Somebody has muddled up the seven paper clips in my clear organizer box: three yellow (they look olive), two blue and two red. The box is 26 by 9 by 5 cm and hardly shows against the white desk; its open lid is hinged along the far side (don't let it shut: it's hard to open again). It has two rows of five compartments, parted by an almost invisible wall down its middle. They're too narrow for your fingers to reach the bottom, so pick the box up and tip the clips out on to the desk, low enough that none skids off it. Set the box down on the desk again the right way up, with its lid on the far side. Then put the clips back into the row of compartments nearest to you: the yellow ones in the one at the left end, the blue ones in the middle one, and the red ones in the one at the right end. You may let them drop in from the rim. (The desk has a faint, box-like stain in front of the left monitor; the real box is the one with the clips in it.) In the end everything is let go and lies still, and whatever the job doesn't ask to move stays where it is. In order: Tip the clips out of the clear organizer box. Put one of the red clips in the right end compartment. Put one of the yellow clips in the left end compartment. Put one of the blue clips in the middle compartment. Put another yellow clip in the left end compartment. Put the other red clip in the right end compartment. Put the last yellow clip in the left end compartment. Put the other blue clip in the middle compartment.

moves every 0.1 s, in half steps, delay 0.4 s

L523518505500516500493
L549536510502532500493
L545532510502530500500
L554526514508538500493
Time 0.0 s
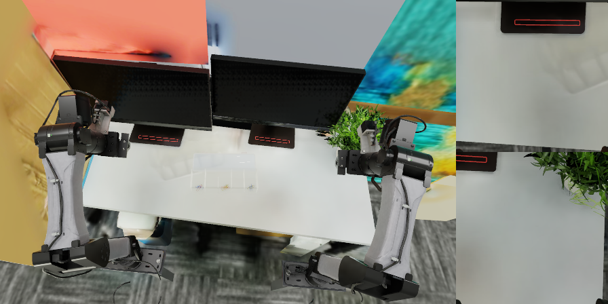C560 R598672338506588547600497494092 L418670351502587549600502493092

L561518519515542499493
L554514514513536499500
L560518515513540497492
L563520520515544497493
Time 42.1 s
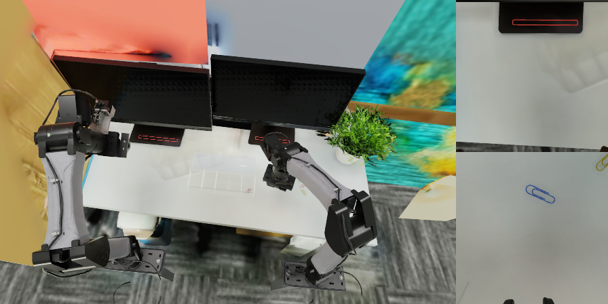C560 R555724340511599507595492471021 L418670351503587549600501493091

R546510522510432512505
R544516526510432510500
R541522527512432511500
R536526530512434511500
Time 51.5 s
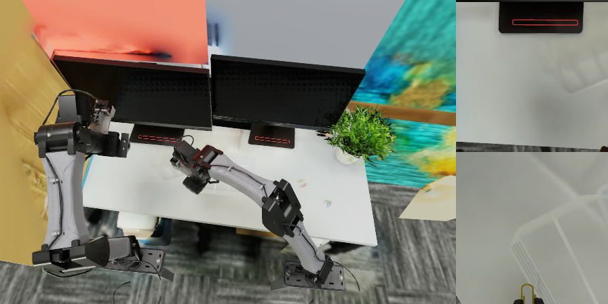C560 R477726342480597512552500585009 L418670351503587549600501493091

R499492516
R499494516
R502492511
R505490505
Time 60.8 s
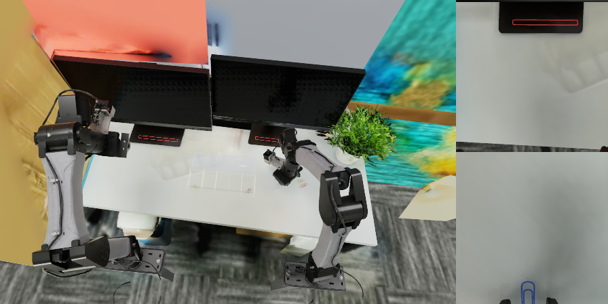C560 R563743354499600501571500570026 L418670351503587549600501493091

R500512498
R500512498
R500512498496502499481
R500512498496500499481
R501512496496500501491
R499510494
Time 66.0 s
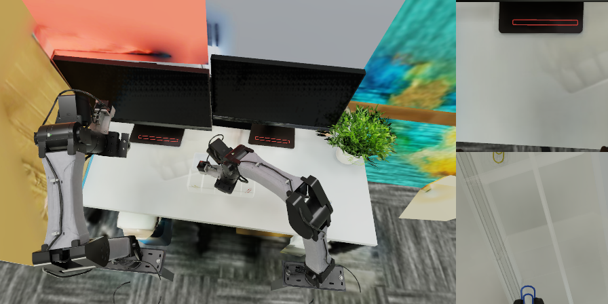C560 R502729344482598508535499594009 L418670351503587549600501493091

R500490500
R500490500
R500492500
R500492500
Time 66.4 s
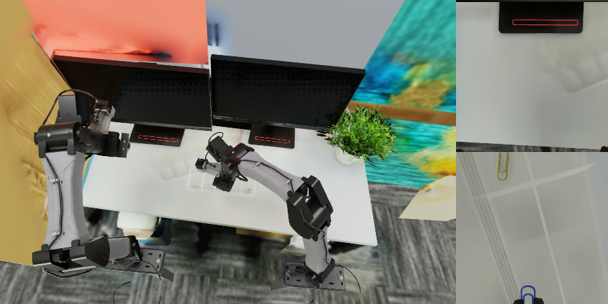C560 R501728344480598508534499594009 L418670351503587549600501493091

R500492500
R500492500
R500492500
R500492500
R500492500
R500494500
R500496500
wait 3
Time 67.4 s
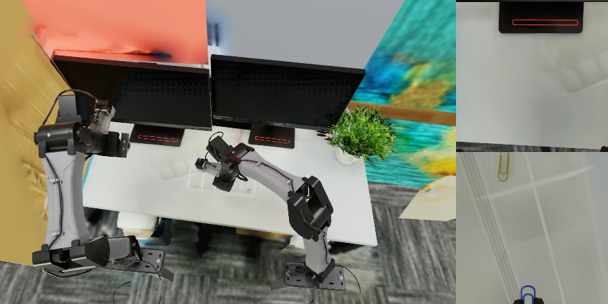C560 R501727344479597509534499594009 L418670351503587549600501493091

R502514502498502498500
R503526507497502495500
R503528507495502495500
R503530505495502495500
R503534503495502495509
R506538499493502492509
R506538499493502492507
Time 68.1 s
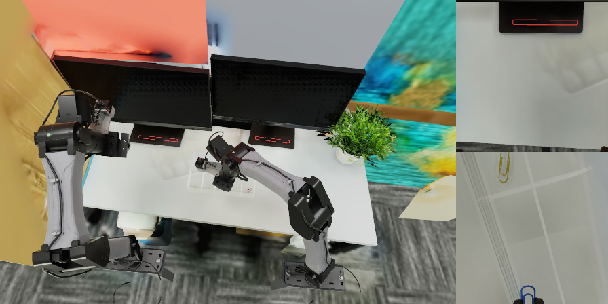C560 R500726345478597510534498594009 L418670351503587549600501493091

R506538499493502492500
R506538499493502492500
R506538499493502492500
R506518501497502497500
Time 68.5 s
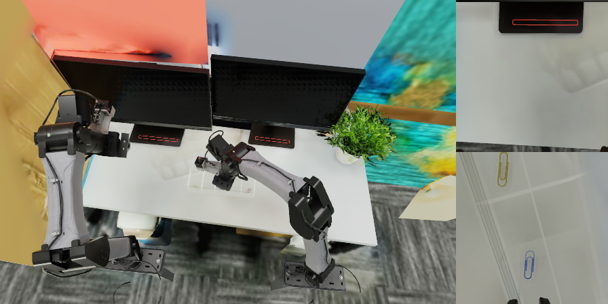C560 R500726345478597510534498594016 L418670351503587549600501493091

R504492501502502500500
R518466504503500503500
R528448504504496501500
R558446508504490499500
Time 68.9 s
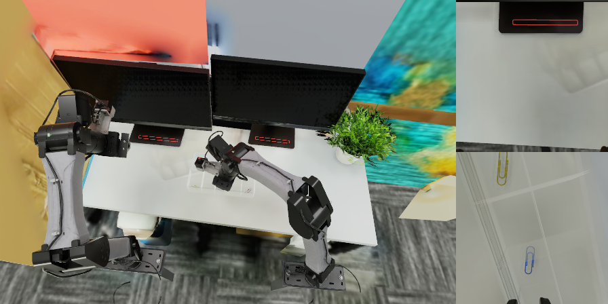C560 R500728345479598508534499594017 L418670351503587549600501493091

R578442508505482497500
R572448499503482497500
R581466487499478494500
R587486478494472489500
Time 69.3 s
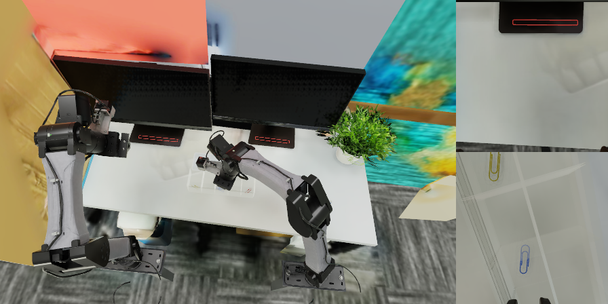C560 R504726348479597510534498594017 L418670351503587549600501493091

R600496474493470486500
R604494481494470489500
R604488481496468491500
R600486481496466491500
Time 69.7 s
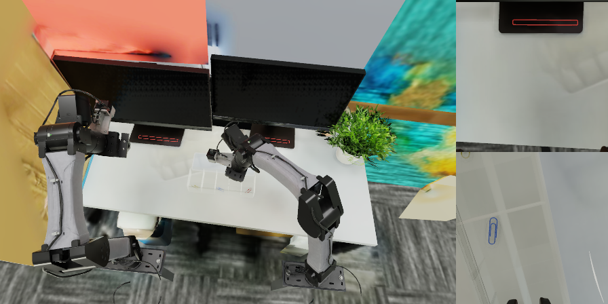C560 R515722352481597511526494596017 L418670351503587549600501493091

R569486474495472493500
R567488471493472492500
R574490471493470492500
R590492472492468490500
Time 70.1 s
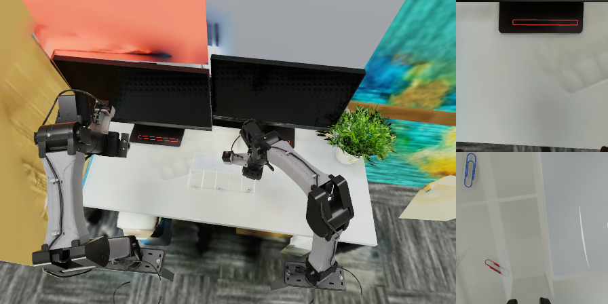C560 R529723355484598510518493598017 L418670351503587549600501493091

R573490473493476492500
R571488472493474492500
R576490471494472491500
R590492470492470488500
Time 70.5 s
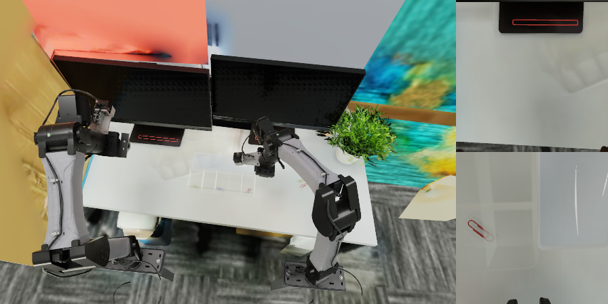C560 R540723357486599509507492599017 L418670351503587549600501493091

R574490469492478490500
R574498469492474488500
R574506469492472488500
R586512469493468486500
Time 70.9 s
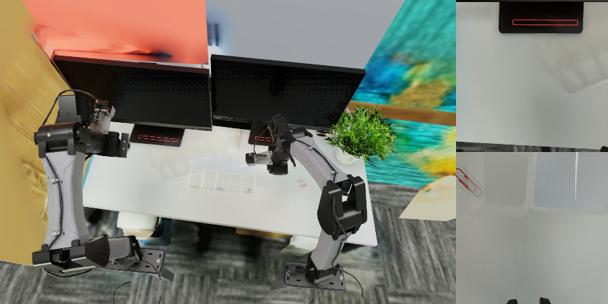C560 R551724359488599508498492600017 L418670351503587549600501493091

R595524475493470484500
R588534480495468485500
R575540485497468487500
R553534489498472489500
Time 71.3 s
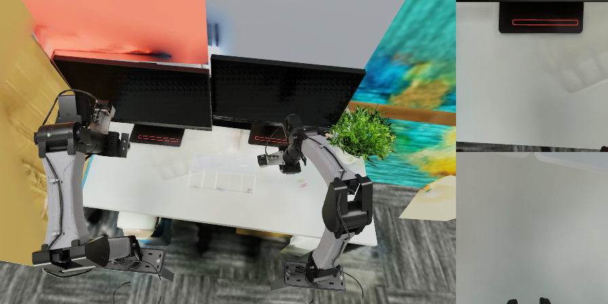C560 R562725359490599506489493599017 L418670351503587549600501493091

R539538490498478491500
R527544487496480491500
R524550485493484492500
R524548485491488492500
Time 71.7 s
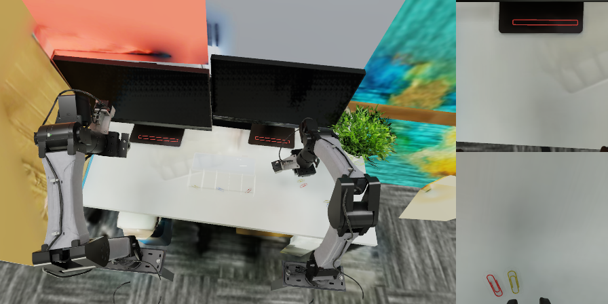C560 R575730359495600506477493597017 L418670351503587549600501493091

R522542484491490492500
R520536484493492494500
R516534481493492494500
R517534479491492494500
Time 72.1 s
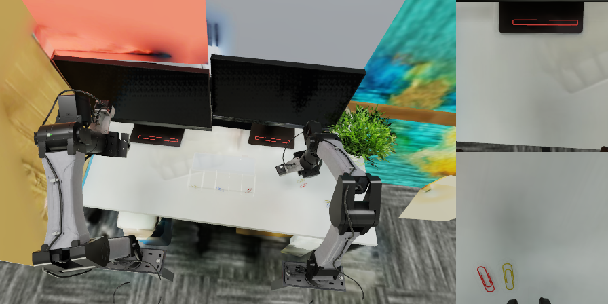C560 R578735360496600506471493595017 L418670351503587549600501493091

R515534479491494494500
R515534479491494494500
R511528476491496496500
R509522475491496496500
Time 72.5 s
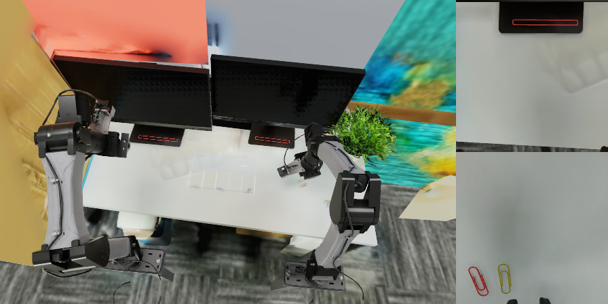C560 R580737361497600507468492595017 L418670351503587549600501493091

R507518475489496496500
R507518475489496496500
R506518473489498496500
R505516475489498496500
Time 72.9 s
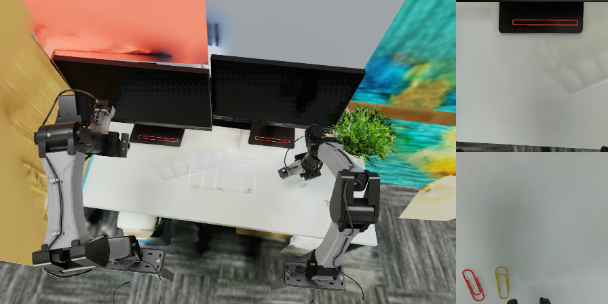C560 R581739361497600508467492594017 L418670351503587549600501493091

R505514477491498496500
R504510480492498498500
R501506484494498499500
R500502490
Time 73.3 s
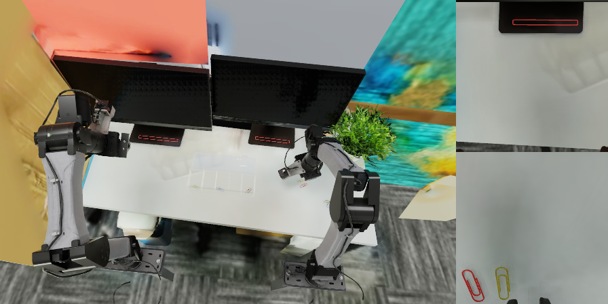C560 R581740360498600506467493594017 L418670351503587549600501493091

R500500492
R499500494
R499500494
R499500494
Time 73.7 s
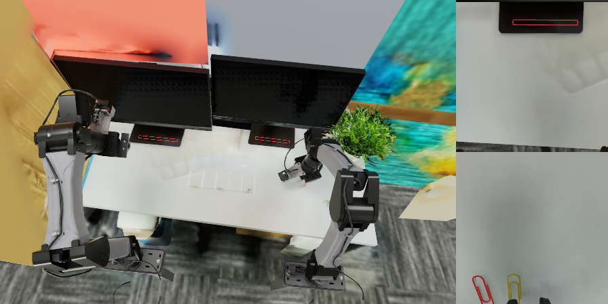C560 R581741359499600504465496594017 L418670351503587549600501493091

R499500494
R501500496
hold
hold
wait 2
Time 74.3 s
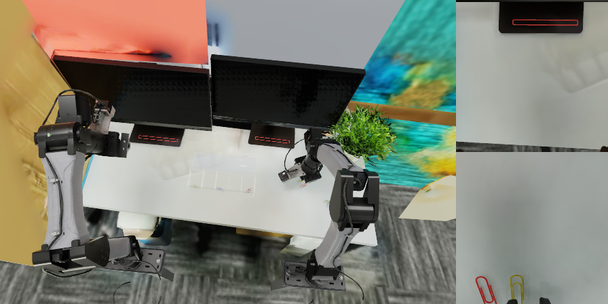C560 R581741358499600503465497594017 L418670351503587549600501493091

R501508494496502501500
R502516490494502501500
R503520488492502500500
R500520490492502500500
R499514494
R499510496
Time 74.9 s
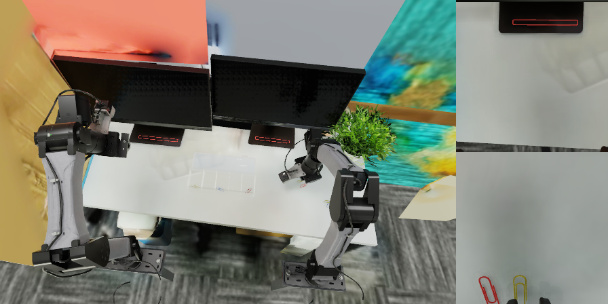C560 R582742358499600502466498594017 L418670351503587549600501493091

R499510496
R499512496496500499500
R499512494
R499512494
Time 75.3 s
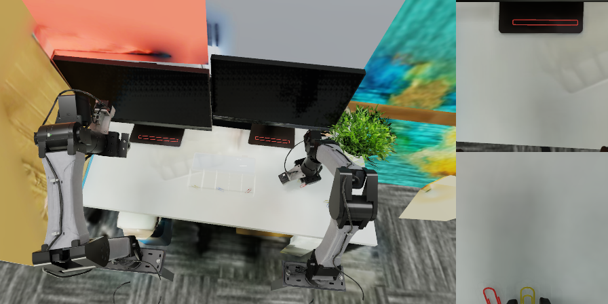C560 R582744357499600499466500594017 L418670351503587549600501493091

R499512496
R497512495
R497512493
R497512493
R497512495496500501490
R499512496496500501490
R497512493
R499512494
R499512494
R499512494
R498498498500500500500
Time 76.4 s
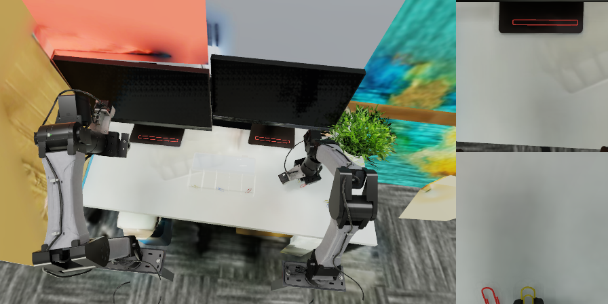C560 R582744357499600500466500594008 L418670351503587549600501493091

R500484502504500499500
R494462499
R487440495504502501500
R467416483503506503500
R448392475507510506500
R418368472514516509500
R400356468518520512500
R397380466517522516500
R400408462513524517500
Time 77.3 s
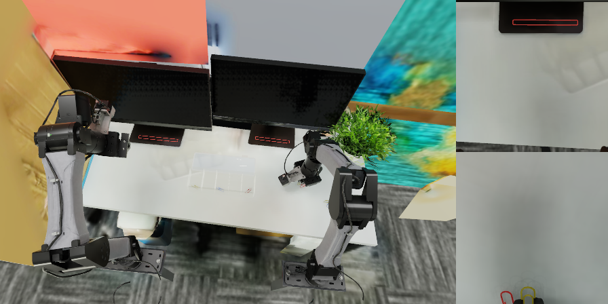C560 R580742352499600493466506594009 L418670351503587549600501493091

R406430460510524519500
R429446470509520516500
R427452466511520517500
R424454465510520519500
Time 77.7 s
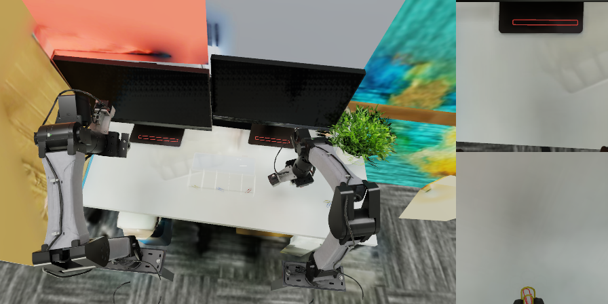C560 R566728346498600498471501596009 L418670351503587549600501493091

R409454458512520519500
R422452473514518519500
R421454475514520521500
R418454474514520521500
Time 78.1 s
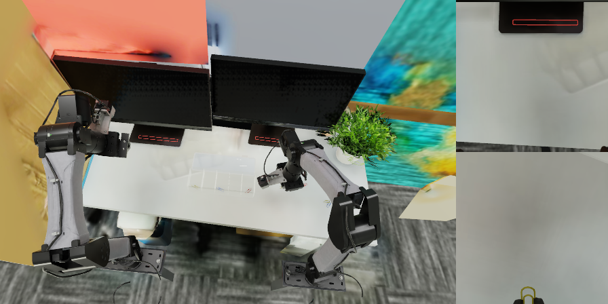C560 R557726340496600497477502597009 L418670351503587549600501493091

R404456469513520523500
R414456480515516524500
R411456493515520526500
R403456504517522526500
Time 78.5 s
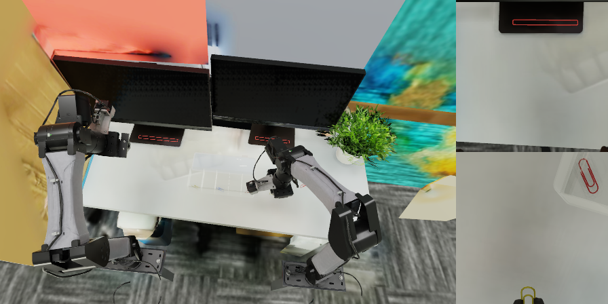C560 R547725334495600497482502598009 L418670351503587549600501493091

R384456508518520528500
R398454517518516528500
R393456530516518528500
R388460537514520530500
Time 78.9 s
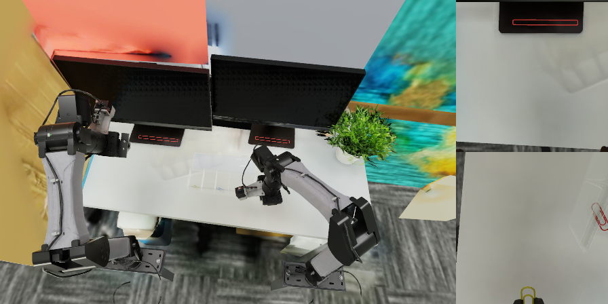C560 R538725327494600497487503599009 L418670351503587549600501493091

R371462538514520530500
R389462531514516530500
R389458530514516530500
R385456531514518532500
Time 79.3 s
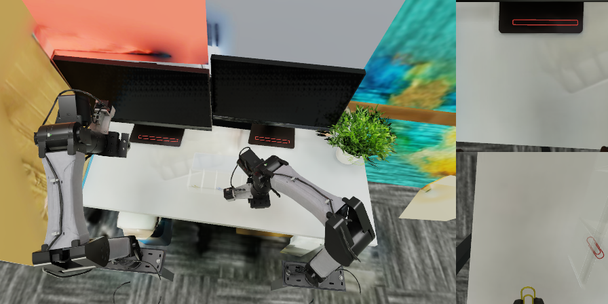C560 R525724327491600499493500600009 L418670351503587549600501493091

R366456533514518532500
R388458527512514529500
R388458527512514529500
R385454529512516531500
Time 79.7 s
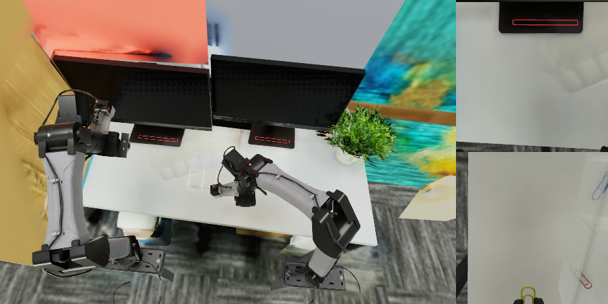C560 R514725329489599501498499600009 L418670351503587549600501493091

R369454529512516531500
R389456521510514529500
R395460531510514529500
R397464543510516529500
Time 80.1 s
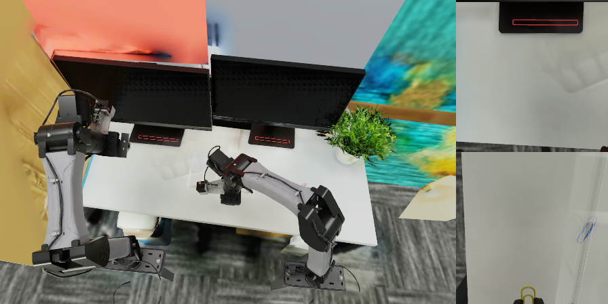C560 R503725330486599503503497600009 L418670351503587549600501493091

R388464556510516529500
R405466541509512526500
R422466539509510524500
R436464540509508524500
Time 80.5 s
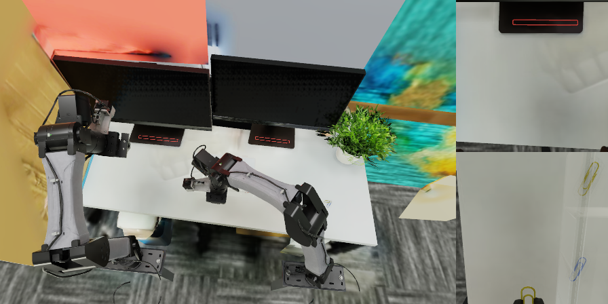C560 R490726335482598505509496600009 L418670351503587549600501493091

R439464546509508524500
R446466544507508524500
R451466539508506522500
R455462537508506522500
